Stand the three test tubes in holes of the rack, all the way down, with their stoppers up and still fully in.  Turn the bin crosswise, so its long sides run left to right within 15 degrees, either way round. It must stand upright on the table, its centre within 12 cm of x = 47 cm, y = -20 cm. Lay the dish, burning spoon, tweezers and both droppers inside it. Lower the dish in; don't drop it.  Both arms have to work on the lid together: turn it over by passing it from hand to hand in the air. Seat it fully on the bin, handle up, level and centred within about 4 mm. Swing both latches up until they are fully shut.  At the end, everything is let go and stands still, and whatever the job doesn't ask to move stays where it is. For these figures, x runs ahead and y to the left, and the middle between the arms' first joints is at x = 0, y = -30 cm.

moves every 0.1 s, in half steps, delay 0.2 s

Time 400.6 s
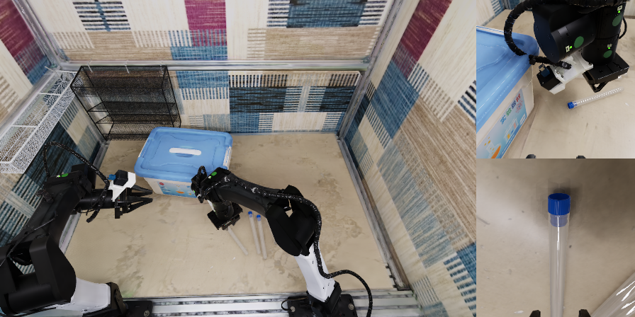C551 R488712342520598491577490563025 L434666345591532527527504404024

R524510476486502483500 L503498495
R523504477488502486500 L502498496
R521502479488502486500 L502498496
R521502479489502488500 L502498496
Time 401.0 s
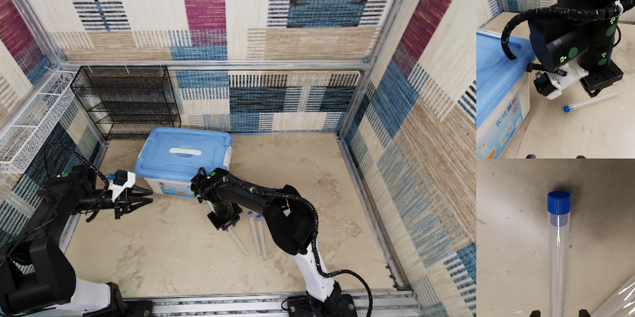C551 R488713342522597490577490563025 L434665344591531526527502404024

R521504479489502488500 L502498496
R521504479489502488500 L502498496
R521504479489502488500 L502498496
R521504479489502488500
R521504479489502488500
R520504480489502488500
R517504486491502489500
R512504489493500492500
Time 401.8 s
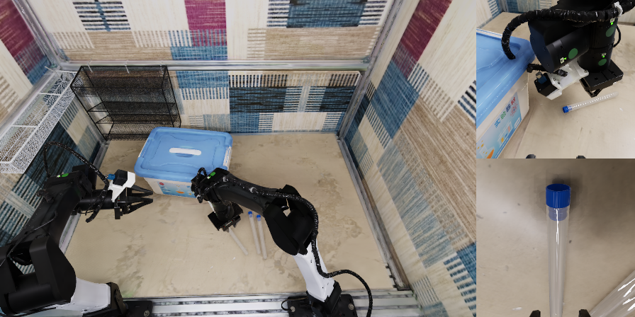C551 R489713341523596488577489563025 L434665344591531526527502404024

R506502495
R503500497
R503500497
hold
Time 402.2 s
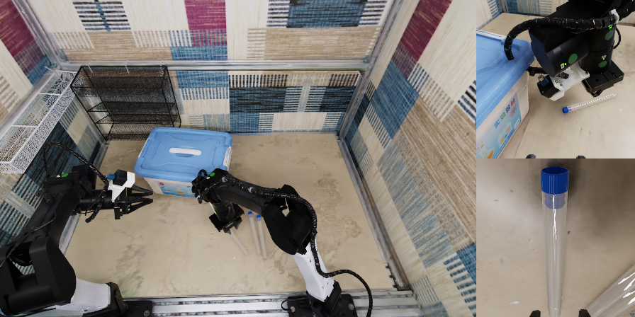C551 R491713339526595485577489563025 L434665344592531526527502404024

R502506496
R503512495
R503512495
R503518495
R503522492
R503522492
R502524493499502498500
R500526494
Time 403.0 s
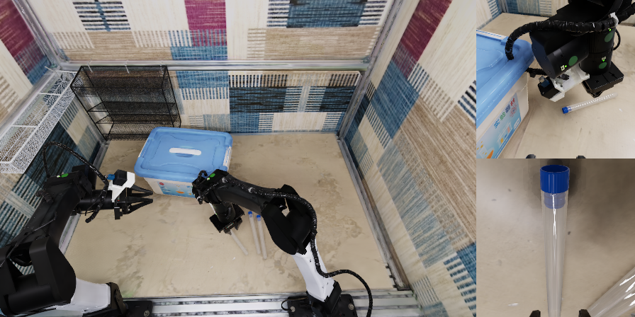C551 R491714339526595485577489563025 L434665344592531526527502404024

R500524494
R502526493
R502526493
R502524493
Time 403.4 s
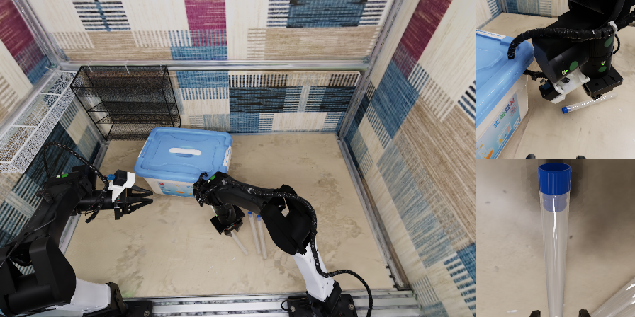C551 R492716338526595485578489562025 L434665344592531526527501404024

R500524494
R500526494
R503526495
R505528493
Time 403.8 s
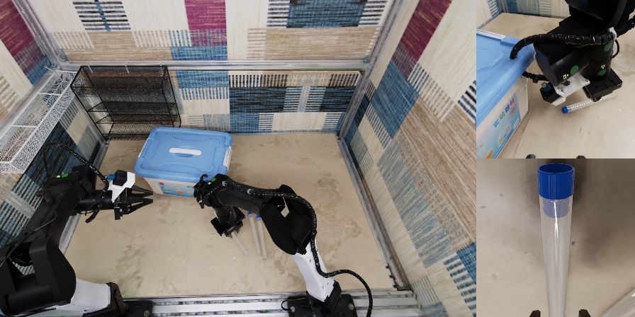C551 R492719338526595485578489562025 L435665344592531526527501404024

R503526495
R503524495
R503526495
R503528495
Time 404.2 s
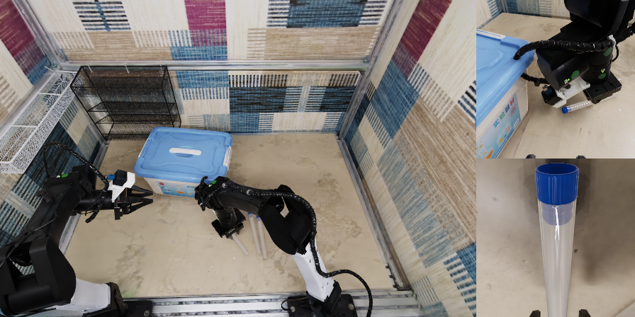C551 R492721338526595485578489562025 L435665344592531526527501404024

R503526495
R503526495
R503526495
R505524493
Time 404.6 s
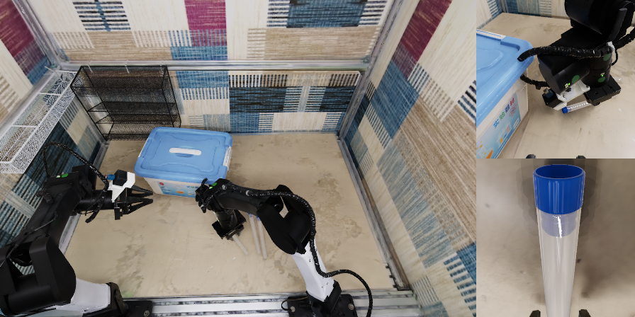C551 R493724337526595485578489562025 L435665344592531526527501404024

R505526493
R506526495
R500500500500500500500
hold
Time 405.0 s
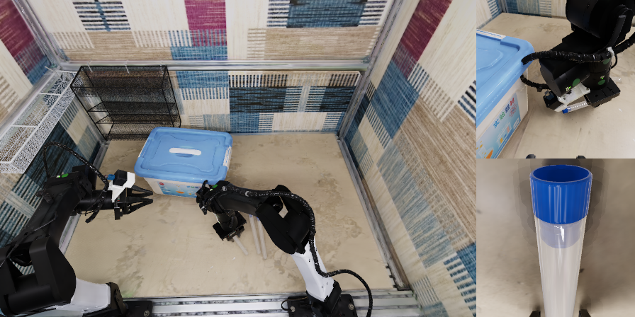C551 R493725337526595485578489562025 L435665344592531526527501404024

R500498500
R500498500
hold
R500498500500500500487
R500500500500500500487
R500500500500500500480
R500500500500500500486
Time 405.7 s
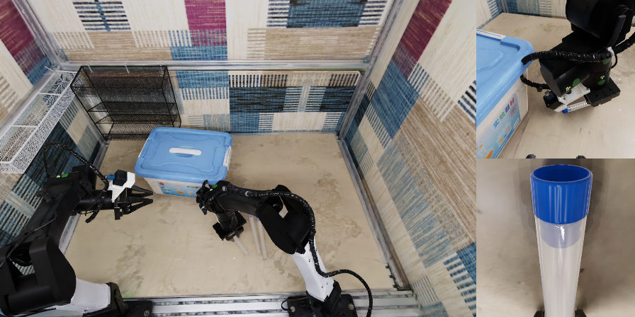C551 R493725337526595485578489562017 L435665344592531526527501404024

R501500502500500500487
R500500500500500500487
R500500500500500500487
R498484501
R498470501
R497442503
R497420503
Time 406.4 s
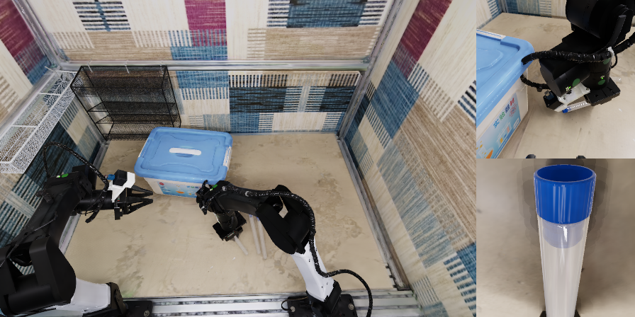C551 R493725337526595485578489562013 L435665344592531526527501404024

R498418501
R503424497
R508442493
R509454492
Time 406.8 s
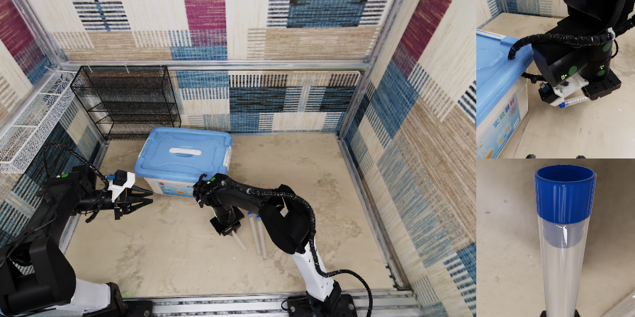C551 R491718339526595485578489562013 L435665344592531526527501404024

R508466493
R505470496
R502472499
R498472501
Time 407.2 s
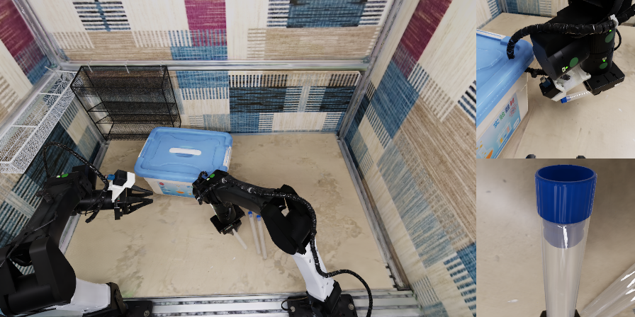C551 R492714338528595483578488562013 L435665344592531526527501404024

R497472500504500505490
R497472500504500505490
R497474500504500505490
R497474500504500505490
R497474500504500505490
R498474501504500505490
R498474501504498505490
R498476501504498505490
R497482500
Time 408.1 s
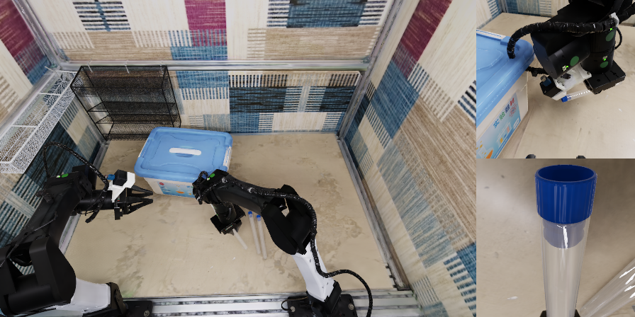C551 R492713338528595483578488562013 L435665344592531526527501404024

R497484500
R497484500
R497484500
R497484500
R497484500
R498486501
R500490500
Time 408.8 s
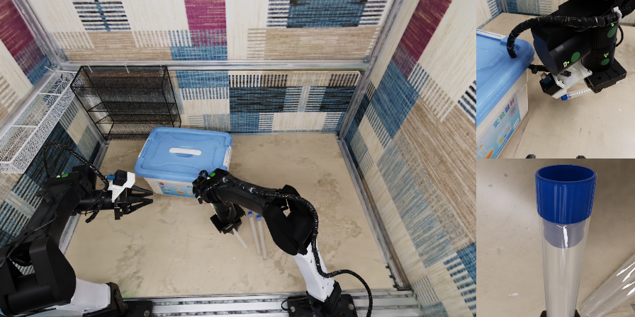C551 R492712338527595484578488562013 L435665344592531526527501404024

hold
hold
hold
hold
